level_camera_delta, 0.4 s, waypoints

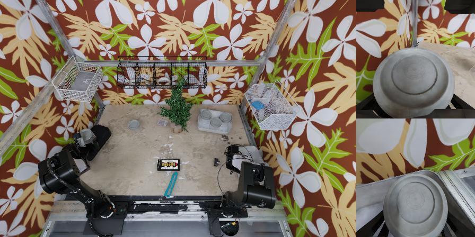R 428 839 273, 86 48 -17, -20 1 -98, 76. L -565 809 484, -22 32 92, 97 1 23, 90. Camera 906, 0 78 63, 100 0 0

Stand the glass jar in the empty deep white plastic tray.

R507511494497501501484 L500511505499500498500
